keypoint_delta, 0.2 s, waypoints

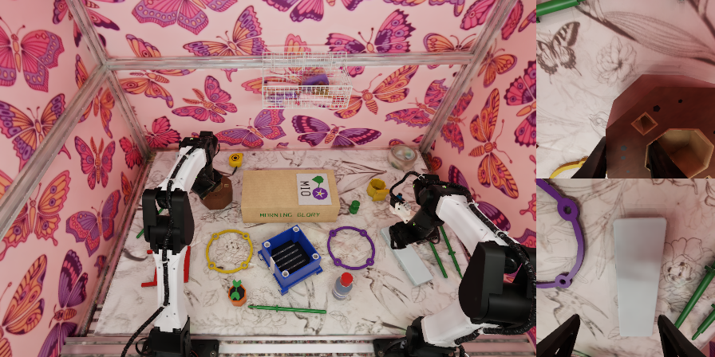R 396 795 404, -2 100 5, 96 1 26, 75. L -224 802 597, -13 99 10, 64 1 77, 36. Camera 880, -1 77 64, 100 1 0

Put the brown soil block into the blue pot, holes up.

R522507505503501483510498490 L503422481478490513525496569
